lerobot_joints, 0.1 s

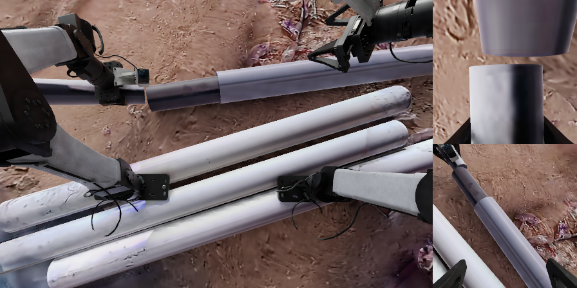R joints -10 85 77 -68 -39 -67, 314 -195 303, 30 59 -75, 89 -47 -1, 93. L joints 15 103 55 -41 5 97, 285 312 75, 4 -9 -100, -99 -14 -3, 69. Camera 18 32 687, 18 -2 -98, 1 -100 2
{"right_j1.pos": -9.9, "right_j2.pos": 84.9, "right_j3.pos": 77.4, "right_j4.pos": -67.8, "right_j5.pos": -39.2, "right_j6.pos": -66.6, "right_grip.pos": 99, "left_j1.pos": 14.9, "left_j2.pos": 102.8, "left_j3.pos": 54.7, "left_j4.pos": -40.8, "left_j5.pos": 5.4, "left_j6.pos": 96.8, "left_grip.pos": 73}

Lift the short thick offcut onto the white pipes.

{"right_j1.pos": -9.9, "right_j2.pos": 84.9, "right_j3.pos": 77.4, "right_j4.pos": -67.8, "right_j5.pos": -39.2, "right_j6.pos": -66.6, "right_grip.pos": 100, "left_j1.pos": 15.0, "left_j2.pos": 102.7, "left_j3.pos": 54.1, "left_j4.pos": -42.7, "left_j5.pos": 3.6, "left_j6.pos": 96.2, "left_grip.pos": 30}
